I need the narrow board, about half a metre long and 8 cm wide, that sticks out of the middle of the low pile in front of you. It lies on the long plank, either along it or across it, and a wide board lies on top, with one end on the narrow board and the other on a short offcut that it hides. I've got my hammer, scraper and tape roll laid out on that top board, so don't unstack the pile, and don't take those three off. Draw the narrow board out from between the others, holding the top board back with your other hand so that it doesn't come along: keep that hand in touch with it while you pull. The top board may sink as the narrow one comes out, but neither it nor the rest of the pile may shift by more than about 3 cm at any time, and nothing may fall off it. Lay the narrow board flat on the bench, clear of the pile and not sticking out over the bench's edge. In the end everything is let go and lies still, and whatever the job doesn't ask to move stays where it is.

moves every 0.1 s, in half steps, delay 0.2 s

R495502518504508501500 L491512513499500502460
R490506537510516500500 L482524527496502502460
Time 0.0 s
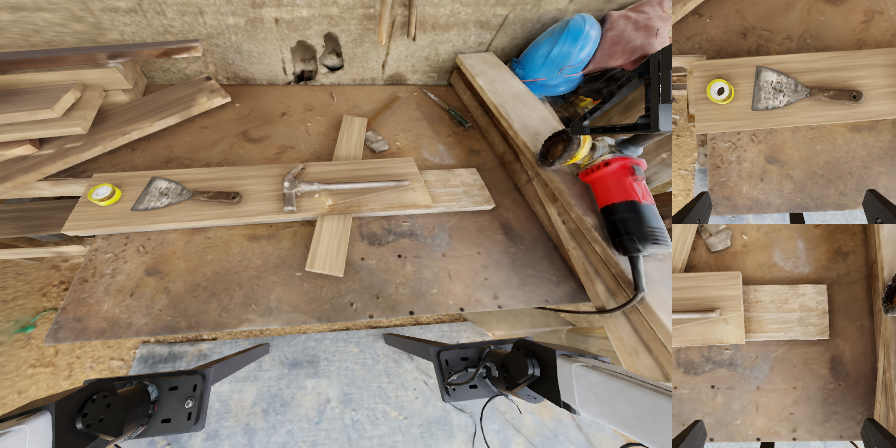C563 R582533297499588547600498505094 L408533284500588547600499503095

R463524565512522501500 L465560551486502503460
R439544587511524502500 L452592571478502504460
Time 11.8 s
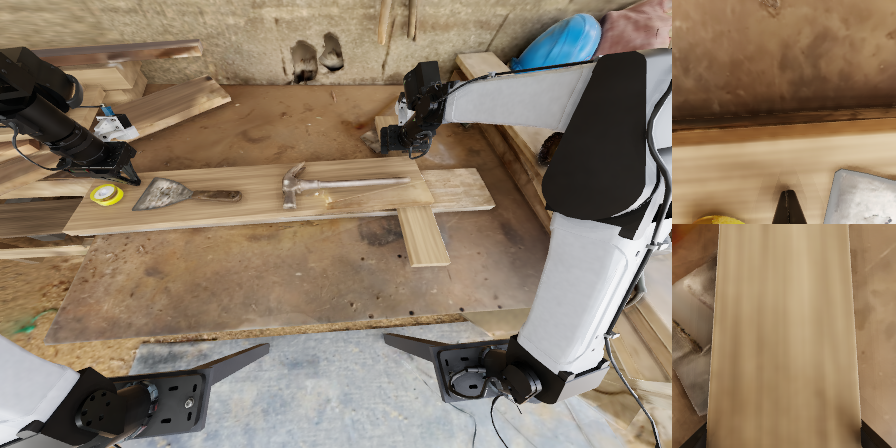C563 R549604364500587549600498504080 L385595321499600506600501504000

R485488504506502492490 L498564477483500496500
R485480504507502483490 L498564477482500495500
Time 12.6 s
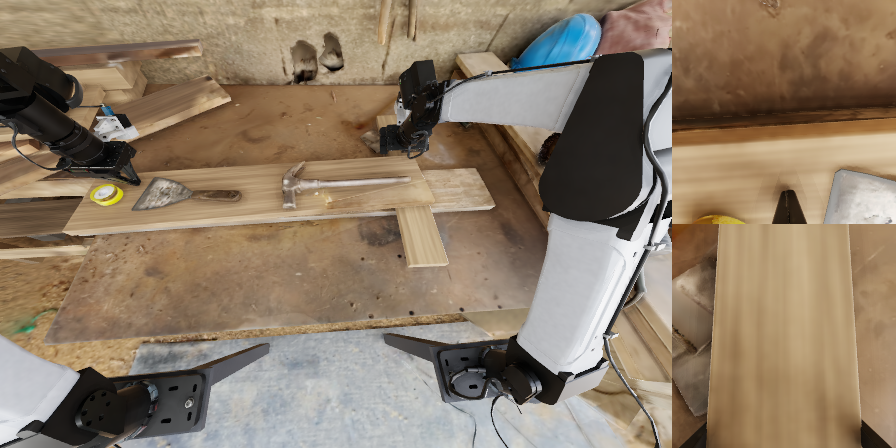C563 R549603364506586550600492502080 L385595321499600506600501503000

R527466506509496472490 L498564477482500495500
R533466508509494472490 L498564477482498495500
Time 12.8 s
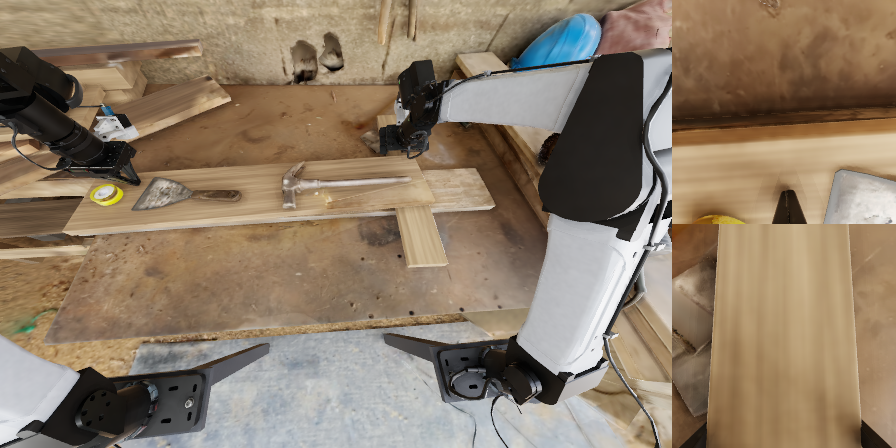C563 R550603364507586550600491502080 L385595321499600506600501503000

R536466507510494471490 L498564477482498495500
R539466507510494471490 L500564478482498495500
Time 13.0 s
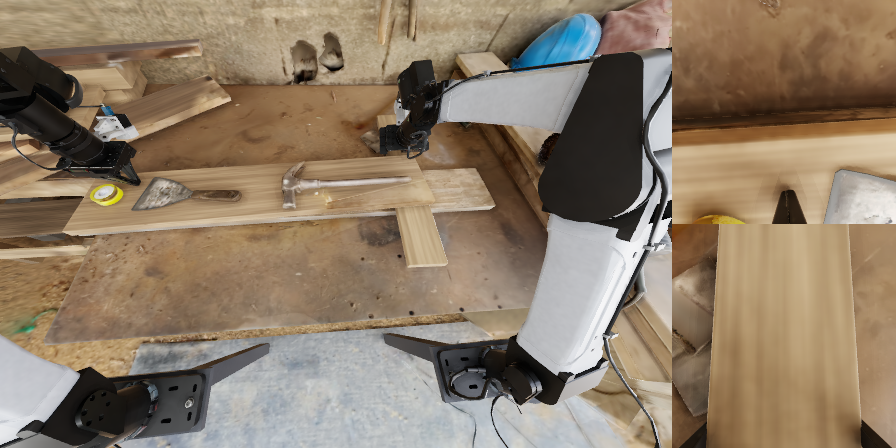C563 R549603364507586550600491502080 L385595321499600506600501503000

R547466505509494472490 L498564477482500495500
R555468508507494471490 L498564477483500496500
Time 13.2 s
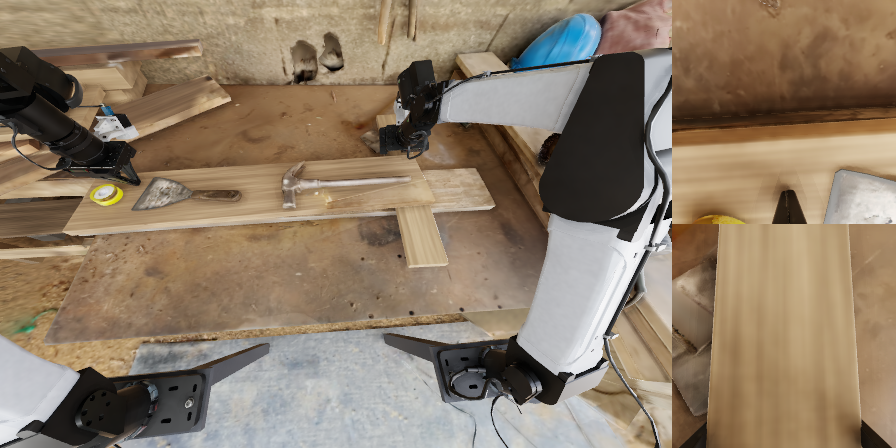C563 R549602364507586551600490503080 L385595321499600506600501503000

R562468508507494471490 L498564477483498496500
R568468510506494473490 L500566478482498495500
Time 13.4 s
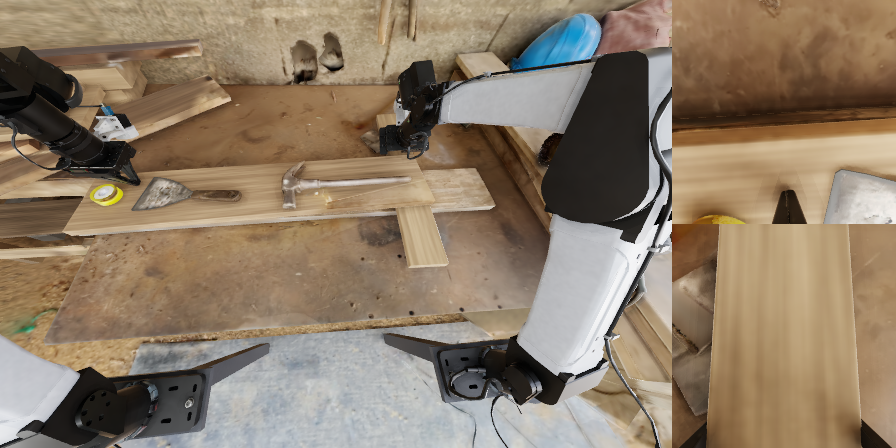C563 R549602364507585552599490503080 L385595321499600506600501503000

R578468509506496473490 L500564478482498495500
R585468509506498473490 L498564477482500495500
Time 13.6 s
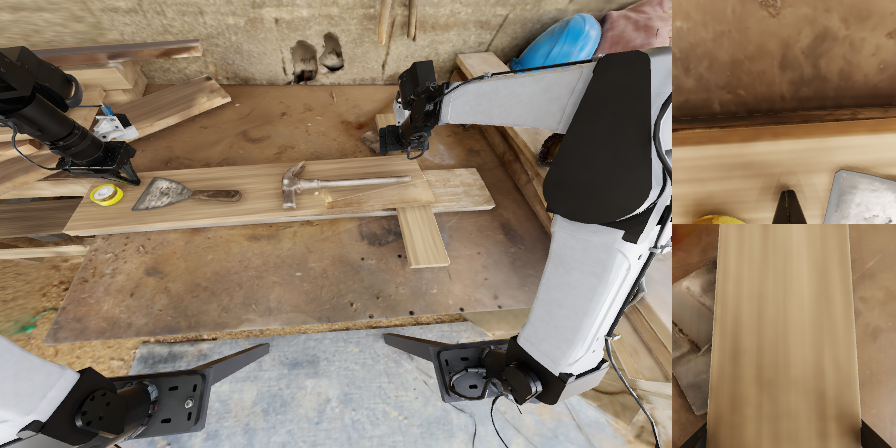C563 R549602364506585552599491505080 L385595321499600506600501503000

R593468510506498470490 L500564478483500496500
R597466510506500470490 L498564477483500496500
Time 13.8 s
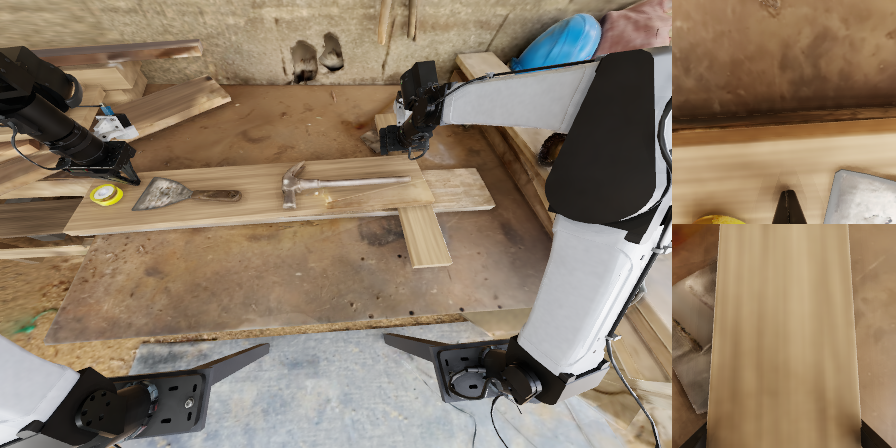C563 R550602364504585552599492506080 L385595321499600506600501503000

R599464511507500468490 L500564478482498495500
R600464512509502470490 L498564477482498495500
